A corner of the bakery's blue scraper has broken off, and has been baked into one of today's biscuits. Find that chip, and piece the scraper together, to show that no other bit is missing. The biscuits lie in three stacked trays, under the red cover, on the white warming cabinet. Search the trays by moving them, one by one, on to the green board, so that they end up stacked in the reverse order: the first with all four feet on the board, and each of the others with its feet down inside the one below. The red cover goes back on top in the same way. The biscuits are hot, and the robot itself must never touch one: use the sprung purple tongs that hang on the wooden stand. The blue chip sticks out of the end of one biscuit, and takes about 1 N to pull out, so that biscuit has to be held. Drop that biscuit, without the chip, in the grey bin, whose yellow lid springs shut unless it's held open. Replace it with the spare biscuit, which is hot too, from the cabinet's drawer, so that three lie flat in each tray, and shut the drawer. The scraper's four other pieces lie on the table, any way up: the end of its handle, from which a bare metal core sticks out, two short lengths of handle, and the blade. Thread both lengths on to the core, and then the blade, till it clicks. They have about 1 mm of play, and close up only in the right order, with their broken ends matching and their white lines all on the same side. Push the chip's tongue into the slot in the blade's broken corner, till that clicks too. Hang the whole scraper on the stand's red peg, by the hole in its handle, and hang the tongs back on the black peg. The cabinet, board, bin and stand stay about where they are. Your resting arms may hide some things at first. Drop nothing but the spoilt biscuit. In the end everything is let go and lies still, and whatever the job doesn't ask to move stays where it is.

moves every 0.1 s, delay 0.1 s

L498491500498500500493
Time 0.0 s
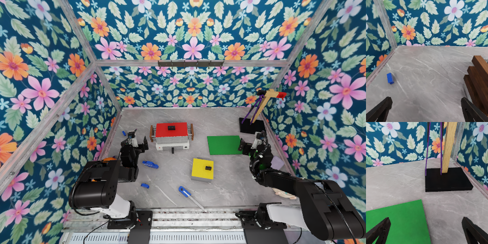C550 R598671357519531593598502480094 L430673362488522597599504511094

L497482500496500499493
L497474501493500499492
L497470504492500499495
L502481502487501498493
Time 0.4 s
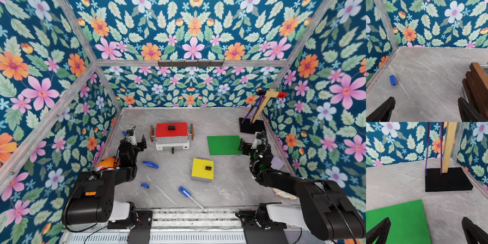C550 R598671357519531593598502480094 L429666363488524596599504511085

L506493499482502498500
L510497497479502497494
L513494497479502497500
L519492497478502496493
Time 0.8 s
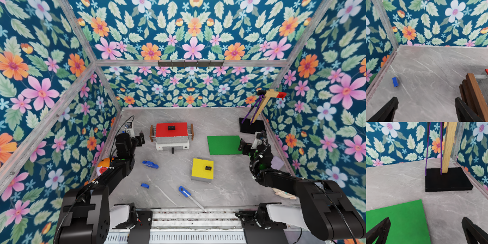C550 R598671357519531593598502480094 L430660364489535593599505510077

L522492495478501496495
L527492494476500496493
L529493492475499497495
L533496492474498497500
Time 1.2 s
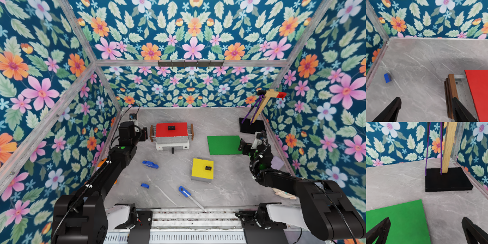C550 R598671357519531593598502480094 L439653366494551586600502505068

L535502491473497498500
L524508488477496499500
L524507488479496499500
L526505488480496500500
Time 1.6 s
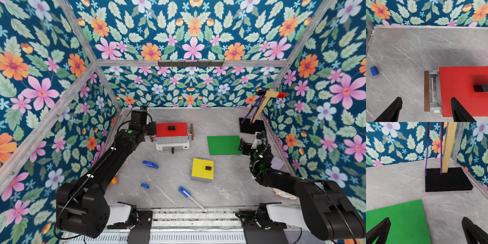C550 R598671357519531593598502480094 L451650366498568573600500503067

L530499493482496500500
L536499494483497499500
L535501493482496500500
L533503493483496500500
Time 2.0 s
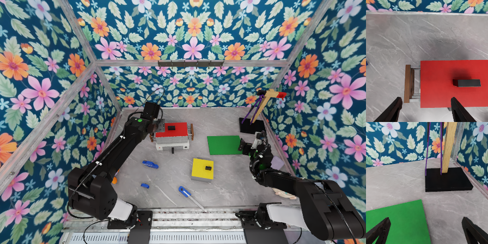C550 R598671357519531593598502480094 L464649367499578562600499502067

L523503491486496501500
L516506490488496501500
L512506492490496501500
L514505496492497501500
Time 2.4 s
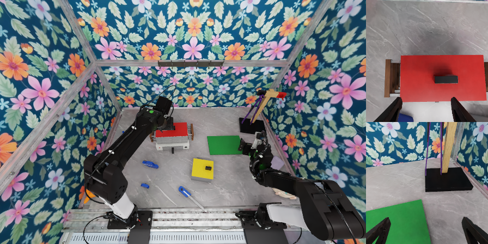C550 R598671357519531593598502480094 L474650367500585552600498503067

L513505497493497501500
L511503497494498501500
L508502498495498501500
L507501498495498501500
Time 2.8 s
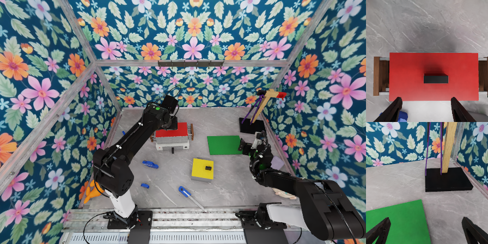C550 R598671357519531593598502480094 L478651367500588547600498504067

L507502498495498501500
L508502497495499501500
L508503496496499501500
L505502496496499501500
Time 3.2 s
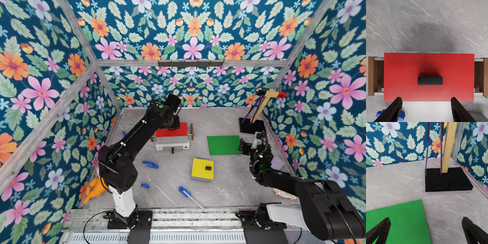C550 R598671357519531593598502480094 L481652368499589545600498505067

L502501496497499501500
L500500497
L500500497
L500500497
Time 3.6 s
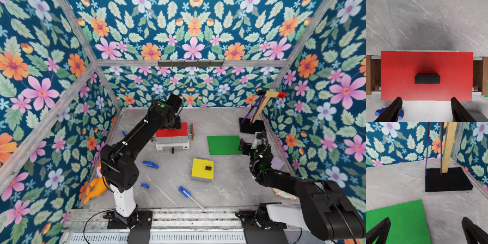C550 R598671357519531593598502480094 L482652367499590544600499505067

L500500498
L500500498
L500500498
L500500498
L500500498
L500500498
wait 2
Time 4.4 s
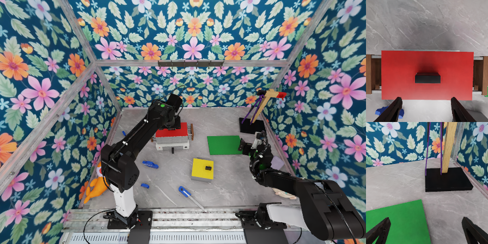C550 R598671357519531593598502480094 L482652367499590543600499506067

hold
hold
hold
hold
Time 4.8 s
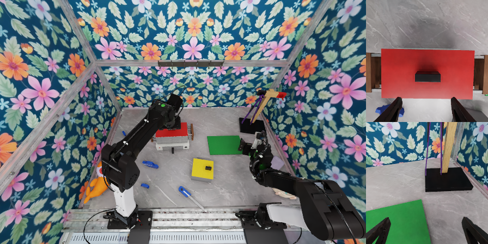C550 R598671357519531593598502480094 L482652367498591542600499506067

hold
L499509506
L499516511
L498518512
L499521511
L498521510
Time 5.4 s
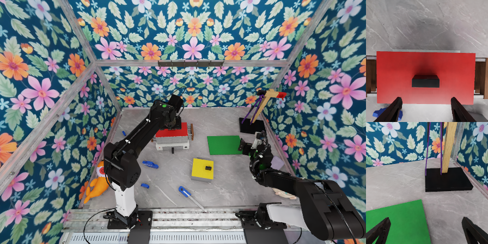C550 R598671357519531593598502480094 L483655368498591542600499506067

L497519510
L496516510
L496514509
L496513508
